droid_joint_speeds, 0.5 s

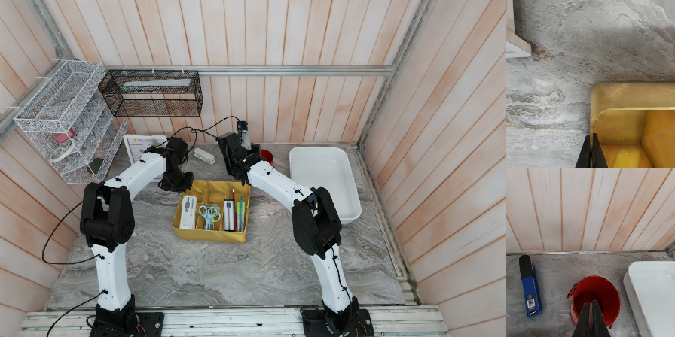R joints 38 123 108 -22 48 17, 523 -62 215, 87 -26 -42, -19 -96 19, 4. L joints -14 120 99 -57 -1 -9, 439 199 73, 19 -3 -98, -9 -100 1, 3. Camera -124 -59 878, 64 -1 -77, -1 -100 0

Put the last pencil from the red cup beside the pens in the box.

[-0.02, 0.03, 0.86, -1.01, -0.50, 0.15, 1.00, 0.00, 0.00, 0.00, 0.00, 0.00, 0.00, 1.00]
